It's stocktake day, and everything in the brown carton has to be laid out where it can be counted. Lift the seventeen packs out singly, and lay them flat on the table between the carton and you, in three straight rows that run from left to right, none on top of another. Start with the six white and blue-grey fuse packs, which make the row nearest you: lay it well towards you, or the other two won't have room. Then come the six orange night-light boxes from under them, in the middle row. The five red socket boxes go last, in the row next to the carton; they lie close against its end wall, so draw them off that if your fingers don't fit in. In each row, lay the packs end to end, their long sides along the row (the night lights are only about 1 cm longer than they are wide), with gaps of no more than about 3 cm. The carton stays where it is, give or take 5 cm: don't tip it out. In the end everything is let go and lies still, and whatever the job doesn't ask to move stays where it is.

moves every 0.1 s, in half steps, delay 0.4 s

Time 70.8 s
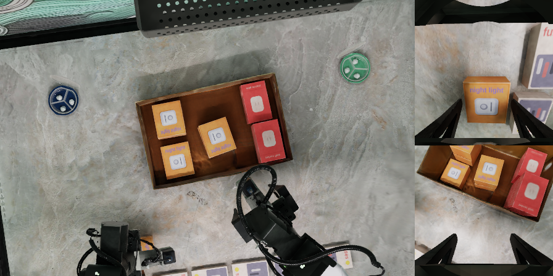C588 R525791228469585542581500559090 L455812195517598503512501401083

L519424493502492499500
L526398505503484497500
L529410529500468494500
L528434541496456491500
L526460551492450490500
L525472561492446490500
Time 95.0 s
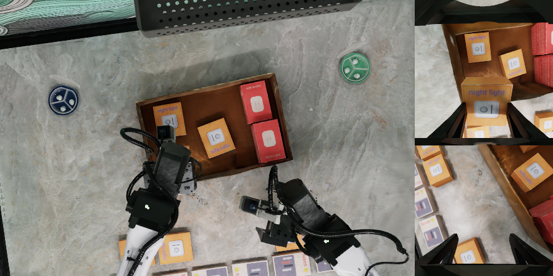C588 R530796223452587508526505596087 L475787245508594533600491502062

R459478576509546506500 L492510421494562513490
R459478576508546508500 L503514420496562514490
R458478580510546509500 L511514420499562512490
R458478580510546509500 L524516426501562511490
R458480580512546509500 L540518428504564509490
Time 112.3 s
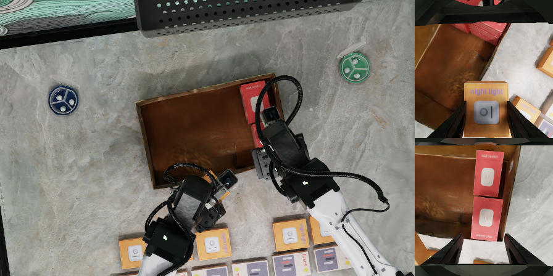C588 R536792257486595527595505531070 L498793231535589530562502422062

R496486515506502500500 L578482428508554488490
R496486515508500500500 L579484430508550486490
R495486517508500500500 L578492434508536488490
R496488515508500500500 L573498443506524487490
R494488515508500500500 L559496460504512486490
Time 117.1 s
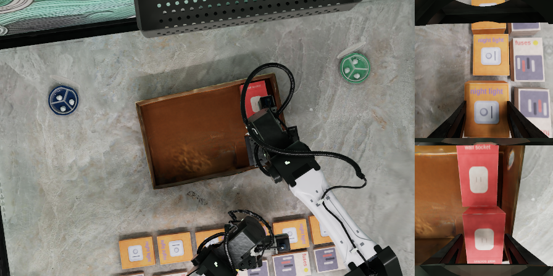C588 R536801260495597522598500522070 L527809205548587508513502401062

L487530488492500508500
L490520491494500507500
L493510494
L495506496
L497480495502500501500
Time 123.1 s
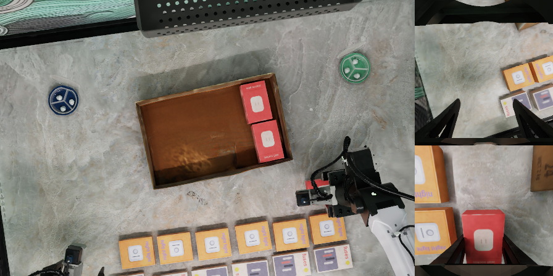C588 R569812232476597499484497599057 L425790189508588546598501482089

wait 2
R501508496494500498490
R503516490488500497490
R502518492488500497490
R501514496494500498490
R501504504500500500519
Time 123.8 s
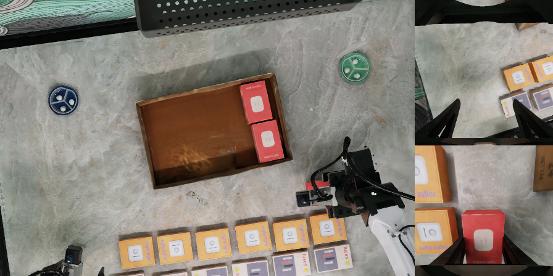C588 R569812231476597498484498599057 L425790189508588546598501482089

R501504504500500500519
R499504504500500500514
R499502504
R499500504
R499500504
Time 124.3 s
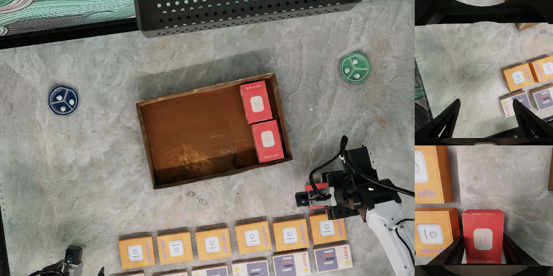C588 R569815229478597492484504599068 L425790189508588546598501482089

R491476504504502501500
R483450502506502502500
R471430507506520502500
R463414515508536502500
R457418519506548502496
R459428522502556501500
R460440524500560500500
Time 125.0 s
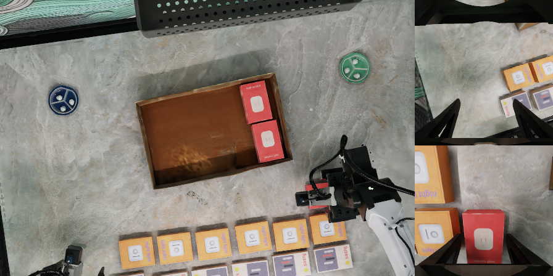C588 R569813230478597492486505599075 L425790189508588546598501482089

R461444529501564498500
R461450535501564498500
R462454541501566498500
R461466545501566498500
R460476547501566498500
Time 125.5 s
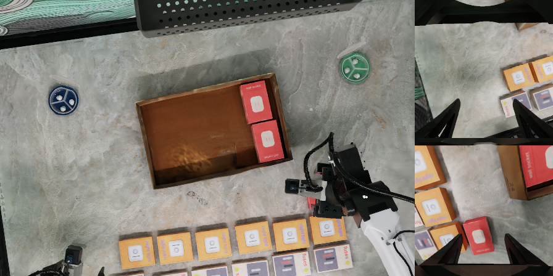C588 R561801234475597501512502599072 L425790189508588546598501482089

R460484547501566498500
R457484552504566501500
R456484556506566502500
R455482560508566502500
R453480566512566503500
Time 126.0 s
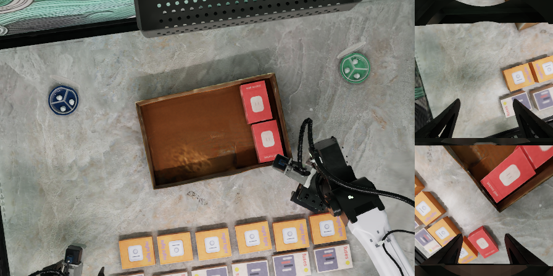C588 R552794240475597508546504589072 L425790189508588546598501482089

R453480566514566504500
R453480566514566504500
R453480568514566502500
R456490569513566499500
R464500563509566496500
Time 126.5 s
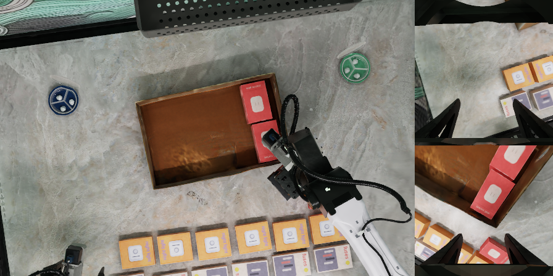C588 R543793247479597515574506567072 L425790189508588546598500482089

R482504543508550494500
R498514531505542491500
R509518521503536490500
R508520525503532490500
R506520522503528490500
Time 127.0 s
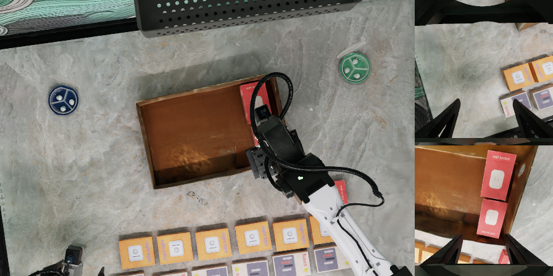C588 R533793257484596524592506538072 L425790189508588546598500482089

R503510519505520491500
R504504518506514491500
R504502516508508492500
R504504516508506492500
R504510516506506491500
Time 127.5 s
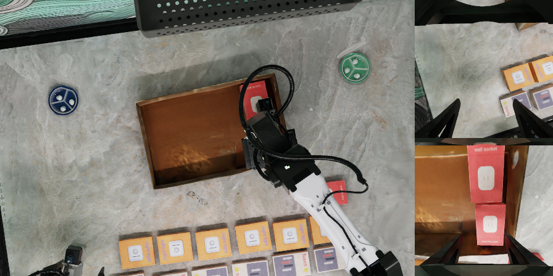C588 R533799258492597521598504520072 L425790189508588546598500482089

R504514516506506491500
R504508516506504491500
R502500517508504494500
R502494517510504494500
R502492517510504494500
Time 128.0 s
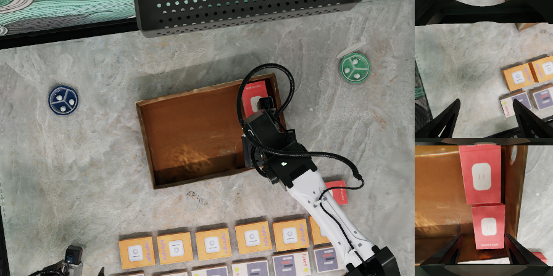C588 R534801259495598520599502517072 L425790189508588546598500482089

R502492517510504494500
R502492517510502494500
R500492515509502496500
R500496508507502498500
R498498506
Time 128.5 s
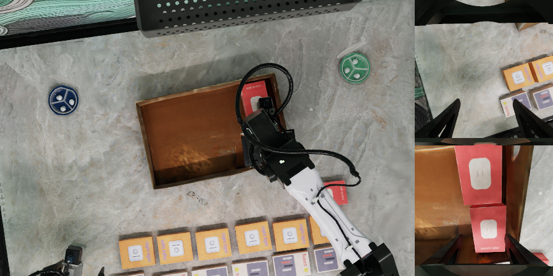C588 R534802259496598519599501516072 L425790189508588546598500482090

R498498506
R499498504
hold
hold
hold
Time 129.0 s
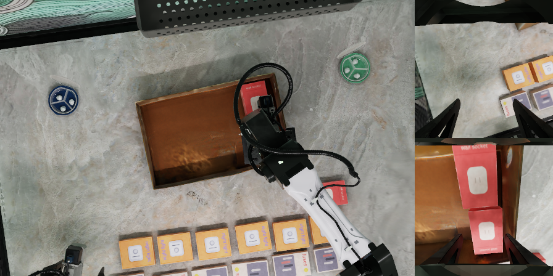C588 R534801260498597522599498515072 L425790189508588546598500482090

hold
hold
R504502499
R508506500498498499500
R508514500496498499500
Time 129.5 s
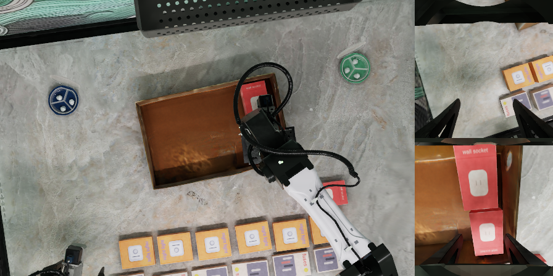C588 R534801261498597523599498515072 L425790189508588546598500482090

R507522498493498496500
R504526495493496496500
R505532495491496495500
R505528495493496496500
R504524495493498496500
R504520495494498498500
R504518495494498498500
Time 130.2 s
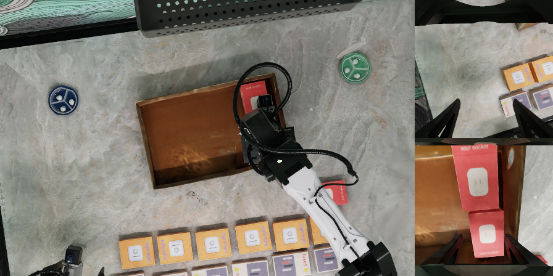C588 R534803261499597522599498515072 L425790189508588546598500482090

R504516495494498498500
R504516495494498498500
R504516495494498498500
R504514495494498498500
R503510497
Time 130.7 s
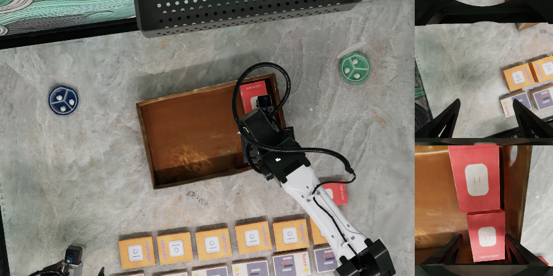C588 R534805261500598521599497515072 L425790189508588546598500482090

R501504496
R501500496498498499473
R501496498500500500473
R498496499499500502486
R496496499499500502488
R498496499500500500488
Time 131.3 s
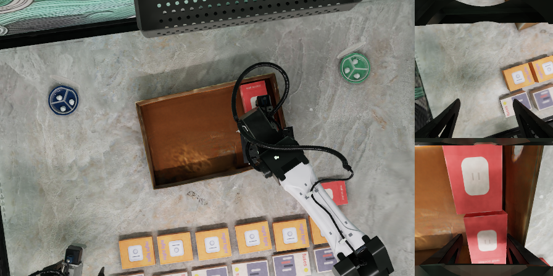C588 R535807260501598519599496516065 L425790189508588546598500482090

R498496499500500500488
R496472501505500504490
R493450502511500507490
R491410502519500513490
R489370501526500519490
R492348500532486521490
R493350496532472521490
R497378489526460518490
R500404485521452514490
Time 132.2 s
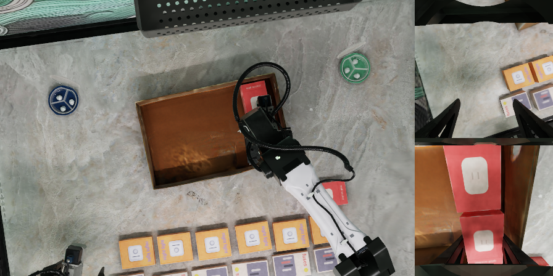C588 R535804260499598520599498516058 L425790189508588546598500482090

R501426473516446509490
R507432467515444506490
R512446456510444501490
R516460448507444496490
R519482445503446488490
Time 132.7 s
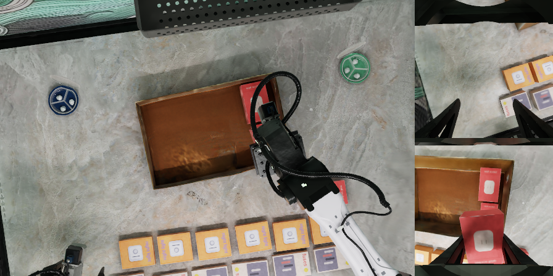C588 R534783257484594530594505534058 L425790189508588546598500482090

R522498442500446484490
R522508444501446482490
R524510442503446482490
R523510444506444485490
R520508443509444488490
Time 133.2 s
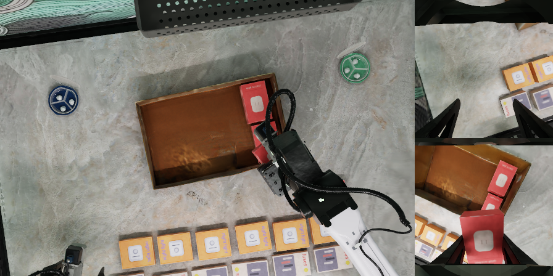C588 R537779249478595523578502563058 L425790189508588546598500482090

R517512446512442493490
R513516454513442497490
R508522463515440504490
R500526469516440509490
R492532477516438511490
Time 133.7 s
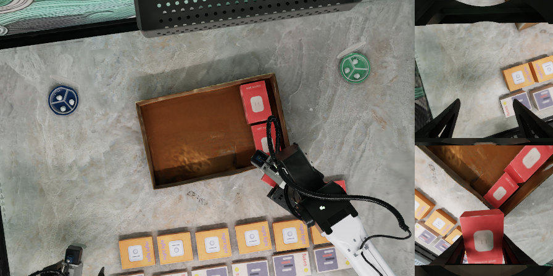C588 R542787238485598512554498584058 L425790189508588546598500482090

R486532490515442512490
R483518502515456512490
R479514507513462514490
R479512509513468514490
R482518505511470511490
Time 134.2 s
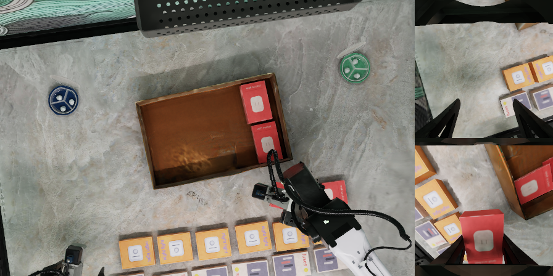C588 R546797228485599507522497598058 L425790189508588546598500482090

R486520505508474508490
R488512505506482508490
R488510507504488507490
R491514504502492507490
R493518502503494505490
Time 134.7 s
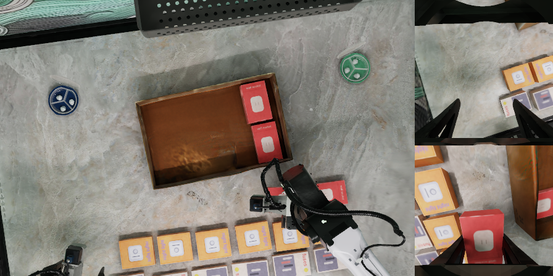C588 R544802227480598506500493600058 L425790189508588546598500482090

R493520502503496505490
R493518502503496505490
R493512504503496505490
R493506504503498505490
R493502502
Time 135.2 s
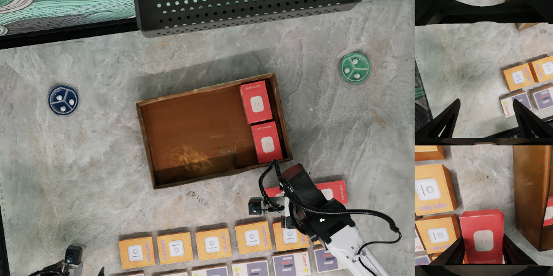C588 R543805228478597506493492599058 L425790189508588546598500482090

R494502500
R494502500
R494500498
R496498501
hold
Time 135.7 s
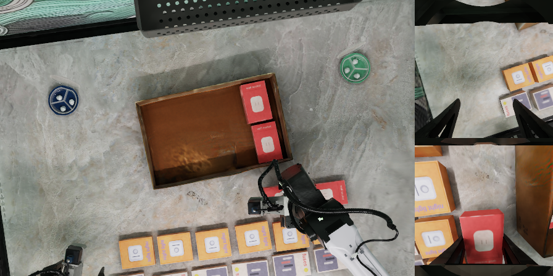C588 R543807228478597507492491599058 L425790189508588546598500482090

hold
hold
hold
hold
hold
